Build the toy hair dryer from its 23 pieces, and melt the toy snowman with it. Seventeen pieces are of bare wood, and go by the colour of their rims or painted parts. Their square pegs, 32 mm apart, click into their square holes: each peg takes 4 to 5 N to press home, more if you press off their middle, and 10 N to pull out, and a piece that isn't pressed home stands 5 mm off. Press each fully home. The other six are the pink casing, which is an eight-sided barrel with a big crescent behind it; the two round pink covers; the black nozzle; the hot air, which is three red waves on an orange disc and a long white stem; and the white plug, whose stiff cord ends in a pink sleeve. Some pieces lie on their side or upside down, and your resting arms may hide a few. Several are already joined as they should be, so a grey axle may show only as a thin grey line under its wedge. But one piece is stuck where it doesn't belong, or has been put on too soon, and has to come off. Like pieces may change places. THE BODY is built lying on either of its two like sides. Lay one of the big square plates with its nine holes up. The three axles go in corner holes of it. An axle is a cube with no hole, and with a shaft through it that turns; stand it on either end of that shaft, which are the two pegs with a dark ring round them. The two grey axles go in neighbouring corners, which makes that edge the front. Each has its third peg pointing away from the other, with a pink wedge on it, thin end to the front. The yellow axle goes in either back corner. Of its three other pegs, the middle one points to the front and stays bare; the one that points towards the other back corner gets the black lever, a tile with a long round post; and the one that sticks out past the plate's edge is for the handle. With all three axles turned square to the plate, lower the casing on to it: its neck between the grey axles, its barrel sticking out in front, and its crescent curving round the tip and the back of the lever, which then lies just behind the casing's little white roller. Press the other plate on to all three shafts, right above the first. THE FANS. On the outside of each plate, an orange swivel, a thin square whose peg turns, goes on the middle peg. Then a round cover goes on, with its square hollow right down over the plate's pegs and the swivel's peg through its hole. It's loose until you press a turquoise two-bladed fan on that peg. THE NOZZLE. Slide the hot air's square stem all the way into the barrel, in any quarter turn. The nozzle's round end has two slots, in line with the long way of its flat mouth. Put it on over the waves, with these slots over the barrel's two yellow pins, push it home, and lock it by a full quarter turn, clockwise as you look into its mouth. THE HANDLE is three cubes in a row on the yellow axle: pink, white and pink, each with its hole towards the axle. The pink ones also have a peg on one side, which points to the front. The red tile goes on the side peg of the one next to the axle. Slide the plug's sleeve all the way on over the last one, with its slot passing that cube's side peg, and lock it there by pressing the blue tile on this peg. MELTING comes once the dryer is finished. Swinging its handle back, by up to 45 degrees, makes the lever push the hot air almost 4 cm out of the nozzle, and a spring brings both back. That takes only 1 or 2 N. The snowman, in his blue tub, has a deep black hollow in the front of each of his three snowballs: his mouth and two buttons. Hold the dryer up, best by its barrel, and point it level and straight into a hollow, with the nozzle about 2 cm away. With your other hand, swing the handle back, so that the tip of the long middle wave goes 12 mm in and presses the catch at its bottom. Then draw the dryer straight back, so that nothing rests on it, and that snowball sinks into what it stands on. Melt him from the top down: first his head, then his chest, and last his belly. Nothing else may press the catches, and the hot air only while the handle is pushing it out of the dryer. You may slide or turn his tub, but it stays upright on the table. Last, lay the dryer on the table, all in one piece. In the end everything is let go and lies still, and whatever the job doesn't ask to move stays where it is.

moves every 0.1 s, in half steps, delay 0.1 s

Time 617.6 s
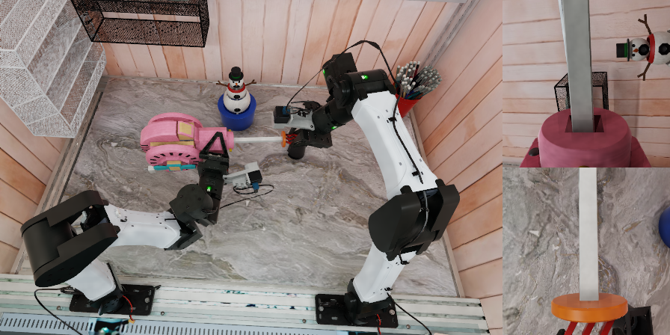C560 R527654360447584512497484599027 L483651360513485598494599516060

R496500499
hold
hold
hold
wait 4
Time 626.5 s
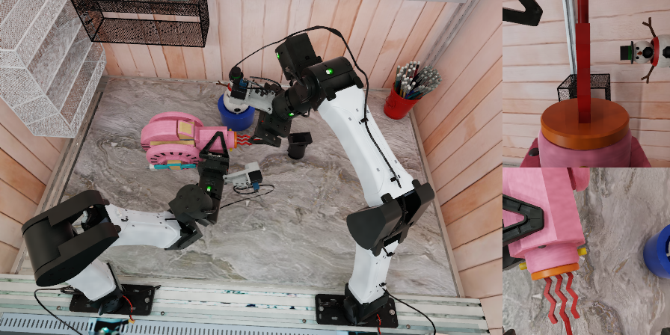C560 R505640362445580523524489596086 L483650360515484598495598517060

R619464556501594504500
R627468567499604504500
R630476569496608503500
R633480564494608501500
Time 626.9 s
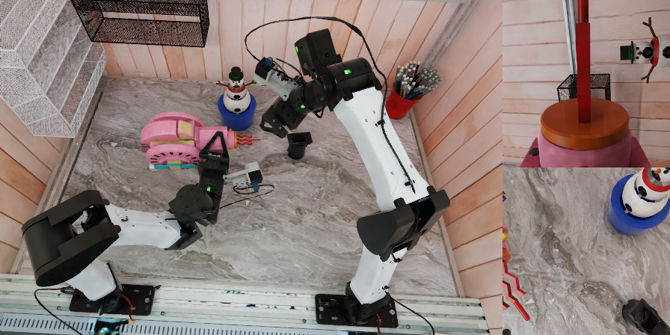C560 R517639370456581539564497577090 L483650360515484598495598517060

R624510558487598494500
R615538553480588489500
R602590539464572482500
R594624524453558476500
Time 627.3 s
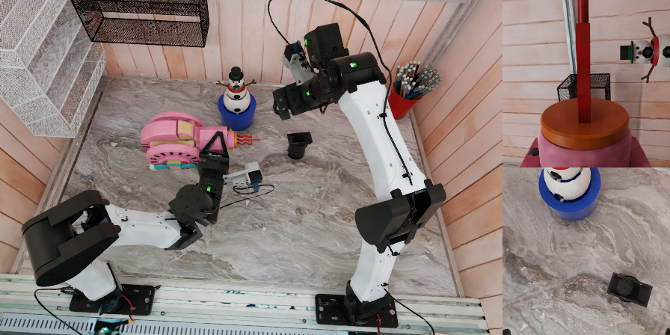C560 R528646381477586545593507535090 L483650360514484598495598517060

R585622512453544476500
R580606504459534475500
R571572498472522478500
R565546499482514481500
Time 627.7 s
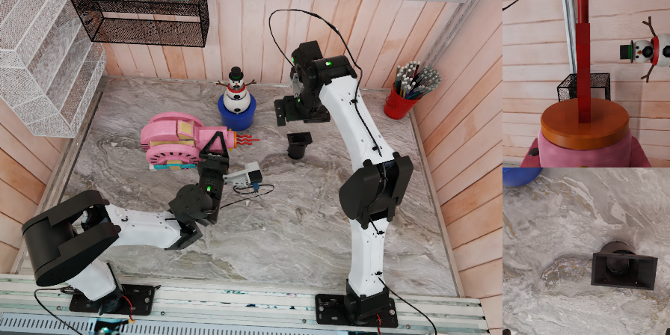C560 R533669384490597523599507513090 L483650360514484598495598517060

R557520498493506485500
R553512501498502486500
R551504499500498486500
R549496502502496486500
